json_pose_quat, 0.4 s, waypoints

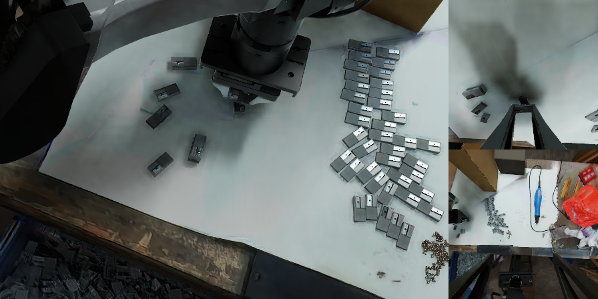R 274 -354 312, 46 -1 -89, -1 -100 1, 93. L 372 -14 24, -1 1 -100, 5 -100 -1, 27. Camera 1 -1 699, 41 -2 -91, 29 -95 15
{"right": {"position": [0.274, -0.354, 0.312], "rotation": [0.004, 0.971, -0.004, 0.237], "gripper": 0.093}, "left": {"position": [0.372, -0.014, 0.024], "rotation": [0.005, -1.000, -0.023, 0.005], "gripper": 0.027}}

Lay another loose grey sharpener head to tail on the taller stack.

{"right": {"position": [0.274, -0.354, 0.313]}, "left": {"position": [0.366, -0.013, 0.058], "rotation": [-0.004, -0.989, 0.151, 0.012], "gripper": 0.016}}
